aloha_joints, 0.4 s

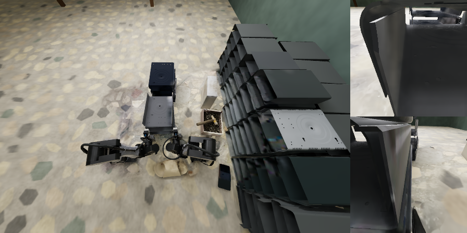R joints 78 101 15 52 72 32, 209 -94 73, 98 6 -18, 7 -100 2, 6. L joints -80 97 18 29 -74 -49, 203 111 67, 98 1 -20, 1 -100 1, 6. Camera -25 -86 853, 41 -1 -91, -2 -100 1
[-1.388, 1.699, 0.310, 0.512, -1.300, -0.857, 0.07, 1.369, 1.762, 0.261, 0.901, 1.258, 0.552, 0.07]

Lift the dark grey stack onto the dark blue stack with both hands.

[-1.403, 1.683, 0.329, 0.546, -1.407, -0.777, 0.00, 1.375, 1.726, 0.283, 0.879, 1.329, 0.541, 0.00]
